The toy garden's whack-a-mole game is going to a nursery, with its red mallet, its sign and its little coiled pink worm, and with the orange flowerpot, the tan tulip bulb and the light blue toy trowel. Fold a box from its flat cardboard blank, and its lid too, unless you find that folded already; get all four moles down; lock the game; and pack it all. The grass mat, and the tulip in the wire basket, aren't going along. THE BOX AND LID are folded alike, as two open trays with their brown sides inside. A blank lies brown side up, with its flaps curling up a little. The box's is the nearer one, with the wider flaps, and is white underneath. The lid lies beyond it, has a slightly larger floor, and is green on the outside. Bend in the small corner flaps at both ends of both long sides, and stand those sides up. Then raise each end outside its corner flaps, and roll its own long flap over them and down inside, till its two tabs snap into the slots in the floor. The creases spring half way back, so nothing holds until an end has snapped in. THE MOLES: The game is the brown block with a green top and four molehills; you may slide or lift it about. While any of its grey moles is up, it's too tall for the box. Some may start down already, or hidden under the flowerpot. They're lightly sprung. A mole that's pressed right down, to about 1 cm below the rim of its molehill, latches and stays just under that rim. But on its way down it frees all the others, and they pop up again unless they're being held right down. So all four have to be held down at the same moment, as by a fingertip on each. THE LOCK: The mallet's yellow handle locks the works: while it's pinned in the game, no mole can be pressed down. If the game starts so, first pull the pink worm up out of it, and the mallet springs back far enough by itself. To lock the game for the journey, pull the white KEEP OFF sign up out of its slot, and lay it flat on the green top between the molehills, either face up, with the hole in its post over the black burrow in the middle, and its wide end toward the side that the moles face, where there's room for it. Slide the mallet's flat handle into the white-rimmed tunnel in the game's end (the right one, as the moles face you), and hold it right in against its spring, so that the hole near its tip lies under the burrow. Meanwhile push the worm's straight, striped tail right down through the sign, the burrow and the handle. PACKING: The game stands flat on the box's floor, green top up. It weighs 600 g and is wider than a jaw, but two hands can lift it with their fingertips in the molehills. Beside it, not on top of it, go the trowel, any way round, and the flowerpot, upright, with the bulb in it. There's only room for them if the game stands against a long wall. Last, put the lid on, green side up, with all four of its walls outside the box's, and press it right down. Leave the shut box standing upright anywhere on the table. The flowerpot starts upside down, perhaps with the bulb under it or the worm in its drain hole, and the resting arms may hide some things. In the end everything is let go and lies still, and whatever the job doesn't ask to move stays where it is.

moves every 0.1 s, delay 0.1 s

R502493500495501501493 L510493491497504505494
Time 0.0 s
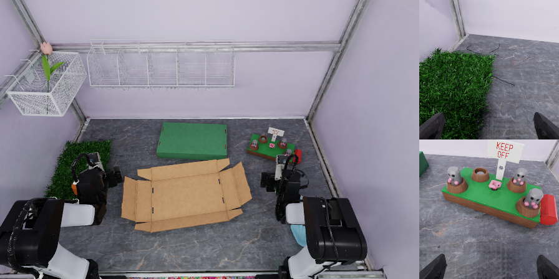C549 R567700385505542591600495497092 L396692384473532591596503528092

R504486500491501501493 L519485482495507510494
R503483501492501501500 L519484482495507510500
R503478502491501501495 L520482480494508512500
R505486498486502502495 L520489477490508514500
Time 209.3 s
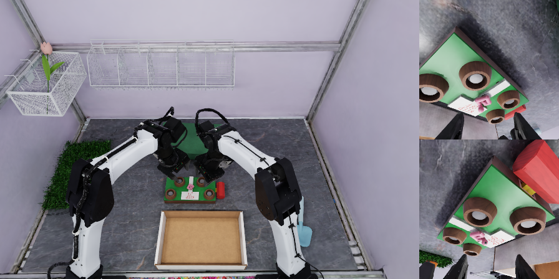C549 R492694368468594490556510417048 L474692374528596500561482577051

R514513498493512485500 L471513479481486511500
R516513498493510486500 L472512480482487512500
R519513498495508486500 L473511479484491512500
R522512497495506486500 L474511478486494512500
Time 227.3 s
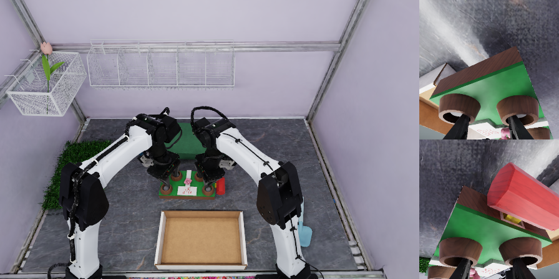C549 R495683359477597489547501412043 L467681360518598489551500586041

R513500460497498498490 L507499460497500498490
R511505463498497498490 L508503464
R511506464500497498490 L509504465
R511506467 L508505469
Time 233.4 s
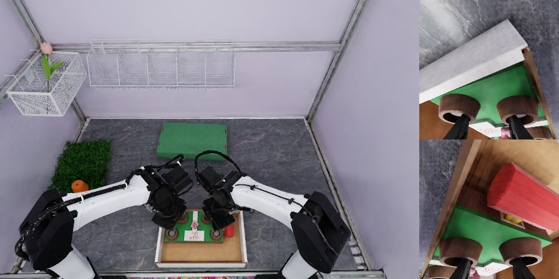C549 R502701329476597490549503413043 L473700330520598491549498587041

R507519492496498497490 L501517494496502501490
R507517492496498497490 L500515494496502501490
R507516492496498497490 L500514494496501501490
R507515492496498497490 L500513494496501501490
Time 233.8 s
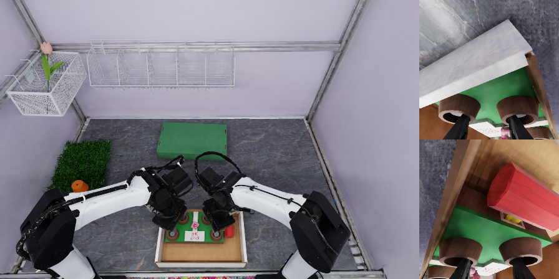C549 R502703329476597490548503413043 L473701330520598491549498587041

R507514492496498497490 L500512494496501501490
R507514492496498497490 L500512494496501501490
R507514492496498497490 L499512495496501501490
R507514492496498497490 L499512494496501501490
R507514492496498497490 L499512494496501501490
R507514492496498497490 L500512494496501501490
R507514492496498497490 L500512494496501501490
R507514492496498497490 L500512494496501501490
R507512492496498497490 L500511495496501500490
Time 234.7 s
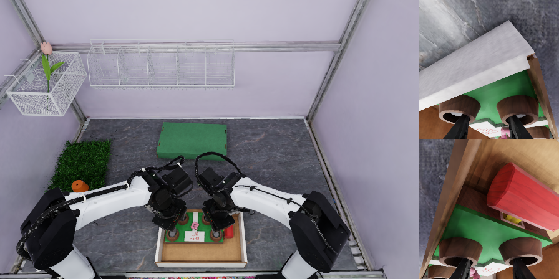C549 R501703329476596490548503413043 L473702330519598491549498587041

R508511493496498497490 L500510495496501500490
R508510493496498497490 L500510496497501500490
R508511492496498497490 L501510495497501500490
R508510493496498497490 L501510495497501500490
R508510493496498497490 L500510495497501500490
R508511492496498497490 L500510496497501500490
R508511492496498497490 L500510495497501500490
R508510493496498497490 L500510495497501500490
R508511493496498497490 L500510495497501500490
R508510493496498497490 L500510496497501500490
R508510493496498497490 L500510496497501500490
R508510493496498497490 L500509496497501501490
R507510493496498497490 L500509495497501501490
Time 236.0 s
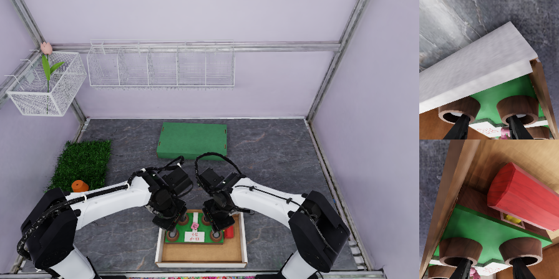C549 R502703329476597490548503412043 L473702329520598491550498587040

R507510493496498497490 L500509496497501501490
R505507494496498497490 L499505497497501501490
R502503495496498497490 L498502499497501501490
R503503495496498497490 L499502499497501501490
R503503495497498497490 L499502498497501501490
R503503496497498497490 L500501497
R503503496497498497490 L500501498
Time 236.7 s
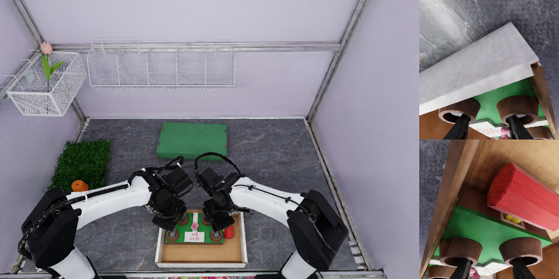C549 R501704329476596489548502412043 L473702329520597489549499587040

R503503496497498497490 L500501498
R503503496498498498514 L500501499498501501514
R503503496498498498509 L500501499498501501512
R503503496498498498508 L500501498498501501510
R500502498 L502500501
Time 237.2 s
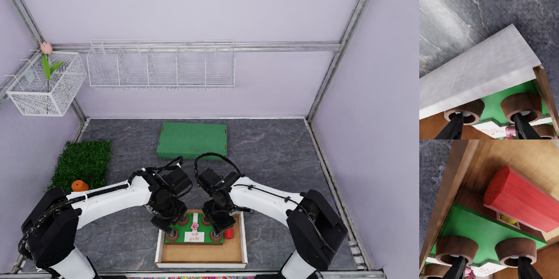C549 R503704328478597487551500414052 L472702328519597488554500584052

R499502499 L504500502499495500500
R499502499 L504500502499494500500
R499490499 L503487502499494500500
R500478499 L502474502499494500500
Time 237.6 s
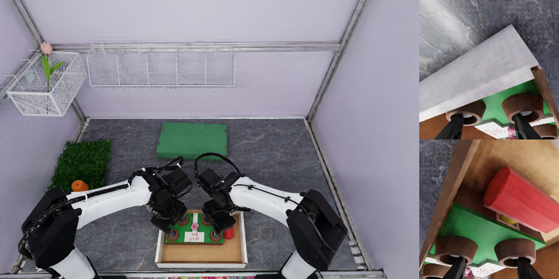C549 R503704328479597487552500415052 L472702328518598488555500583052

R504458498498502499500 L497454502499494500500
R507441499499503501500 L492440501499493499500
R514449503502500500500 L477452505499496501500
R522465505503495497500 L463472509499498503500
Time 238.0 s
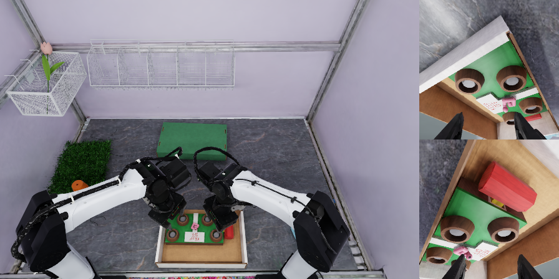C549 R505691328481597486553498415052 L471686330521597490557496582052

R525485503502493494500 L458492510498500505500
R526492505501490493500 L459498511499502505500
R524491508503489494500 L460498513501504504500
R521490511504489495500 L462497514502504504500
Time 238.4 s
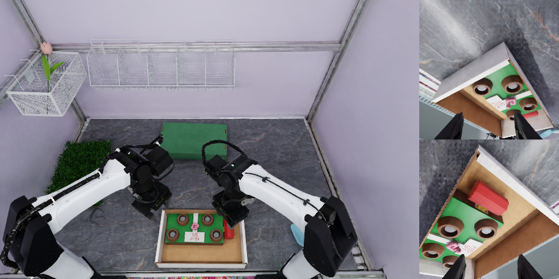C549 R516688327492598483561491422052 L458683334517598489560499580052

R521491512505489495494 L460497515503505504505
R523491512506488495494 L460498515503506504505
R522491512506489495500 L462497516503505504500
R523490513507489495500 L461497517503505504500
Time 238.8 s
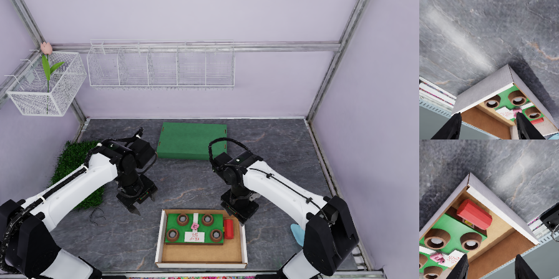C549 R525687329503599483571486431047 L445682339513599490566499575056

R524489513507488495500 L460496518504506504500
R523490513507489496500 L462494519504505503500
R524490513507489495500 L462493521505506503500
R525491513507488495500 L462492522505506503500
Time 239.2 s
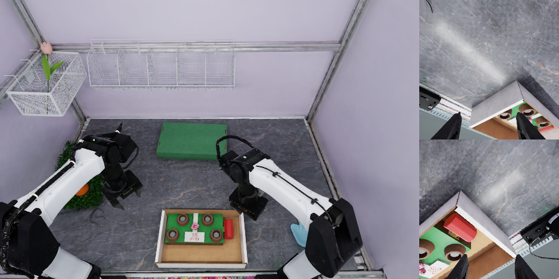C549 R534686331512598486579482441047 L432681343510599491572499569056

R524493512507489494500 L463494522505506504500
R526497511507489494500 L461499523504505504506
R527502511507488493500 L460505523504506504506
R526504511507489493500 L462509523503505504500
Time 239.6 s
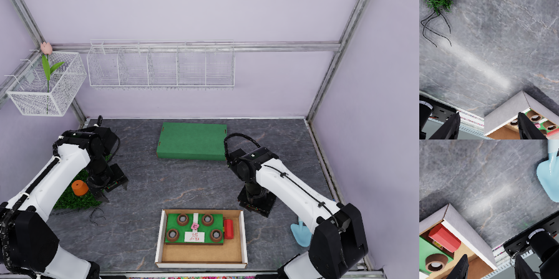C549 R543685332522597490585476452047 L420679347507600495578497562062

R525505514508489494495 L461510525504505504500
R524506517509488494495 L460509529505506504500
R523506519510489495500 L461508531506505504500
R523505520510488495500 L459508532507505504505
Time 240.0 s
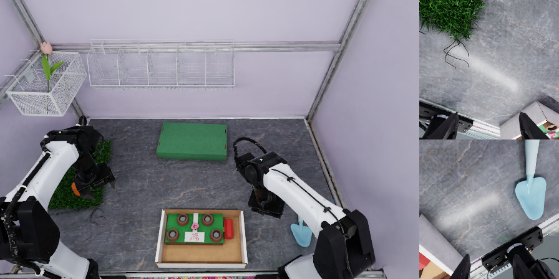C549 R553687332531595494588468464043 L408681351505600495584499555062

R524505521511488495500 L458508532508505504505
R522505521511488495500 L459508531507504504500
R523505522511488494500 L457508532507505504500
R522505523511488494500 L458509532507505504500
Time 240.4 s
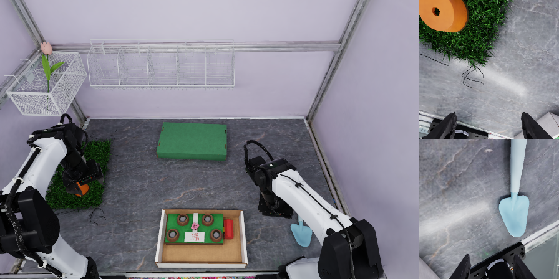C549 R561689333538592500590463477043 L396683356503600497588499547066

R522504523512489495500 L459509531507504504500
R514502522512492497500 L470507526507502504500
R511500522512493498500 L474506525506501504500
R508500523511494498500 L477505523506500503500
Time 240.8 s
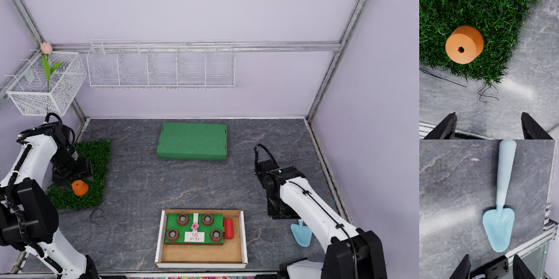C549 R568691334544590505590457487043 L387684360501600500592499539066

R509501521511496498500 L475506524506498503500
R507500520511497499500 L476507521505497502500
R506499519511498500500 L479506520505496502500
R504498519512499500500 L482505520505496502500
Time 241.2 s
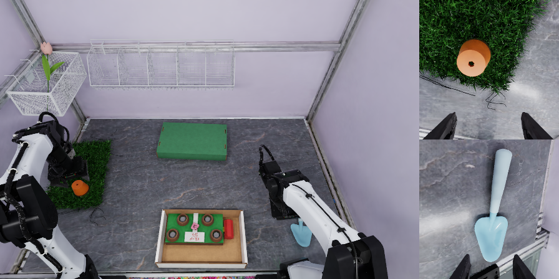C549 R572692335546588508589454493043 L382685362500600502594500535066

R503498518511499500500 L483505519505496502500
R503499518511500500500 L484505519505495502500
R503498518511500501500 L483505519505495502500
R503498517511501501500 L484505518505494502500
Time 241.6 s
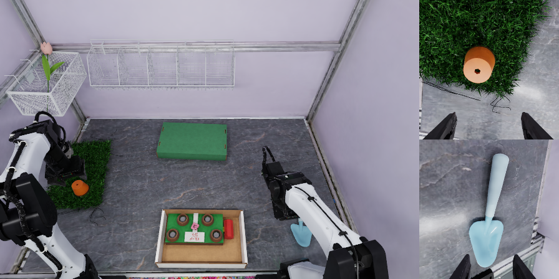C549 R574693336548587510588453497043 L379685364499600503595500533066

R500497517512502502500 L487505517504494502500
R498497517511502502500 L489505516504493501500
R497497516511503502500 L491505515504493501500
R497497516511504502500 L491505515504492501500
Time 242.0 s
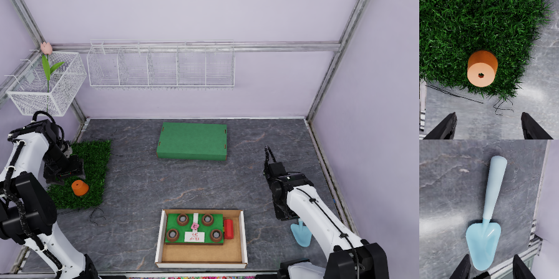C549 R575693336548587512588452498043 L378685364499600503595500531066

R497497515511504503500 L491505514504492501500
R497497515511504503500 L491504514504492501500
R497497515511504503500 L491504514504492501500
R497498515511504503500 L492505514504492501500
R497498515511504503500 L492504514504492501500
R497497515511504503500 L492504514504492501500
R497497515511504503500 L492504514504492501500
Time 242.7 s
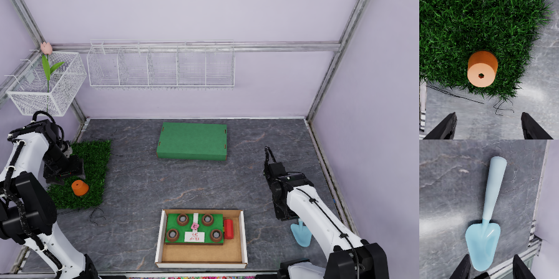C549 R575693336548587512588452498043 L378685364499600503595500531066

R497497515511504503500 L492504514504492501500
R497497515511504503500 L492504514504492501500
R497497515511504503500 L492504513503492501500
R497497515511504503500 L494503509503494501500
R497497514510504503500 L497501505502495500500
